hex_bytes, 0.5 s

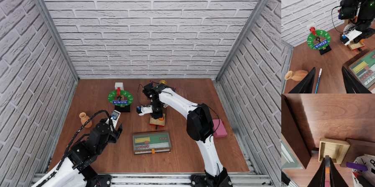R 91 812 454, 0 100 -4, 0 4 100, 10. L -132 676 348, 24 46 86, 90 23 -37, 63. Camera 896, 0 79 62, 100 0 0

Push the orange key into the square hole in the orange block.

7F57CD6F387F8AA9F5F80877AD082985894E96C57A
